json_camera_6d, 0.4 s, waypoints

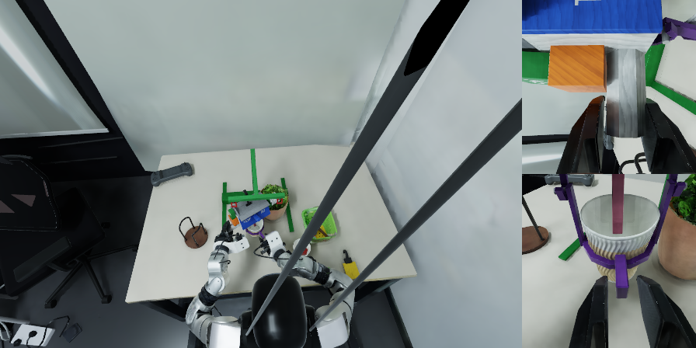R 10 253 940, -51 -39 77, 84 -42 35, 21. L -118 196 901, 10 -58 81, 22 80 55, 24. Camera 1023, -1 -62 -78
{"right": {"position": [0.010, 0.253, 0.940], "rotation": [-0.190, -0.821, -0.538, 0.839, -0.421, 0.346], "gripper": 0.021}, "left": {"position": [-0.118, 0.196, 0.901], "rotation": [0.972, -0.120, -0.204, 0.216, 0.805, 0.553], "gripper": 0.024}}

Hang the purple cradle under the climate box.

{"right": {"position": [0.042, 0.263, 0.901], "rotation": [-0.182, -0.810, -0.558, 0.827, -0.432, 0.359], "gripper": 0.022}, "left": {"position": [-0.118, 0.196, 0.901], "rotation": [0.972, -0.120, -0.204, 0.215, 0.805, 0.553], "gripper": 0.000}}
